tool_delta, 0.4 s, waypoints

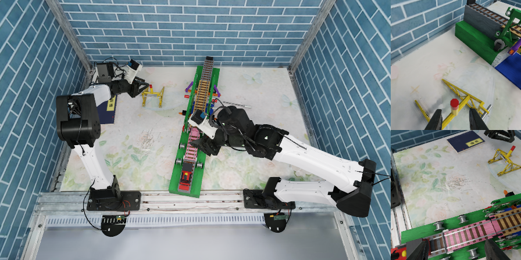R 21 640 336, -73 60 33, 42 2 91, 59. L -217 751 669, 69 45 57, 66 -6 -75, 31. Camera 890, 2 87 49, 100 -2 0

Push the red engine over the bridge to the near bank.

R504500497500499500501 L500500500500500500501
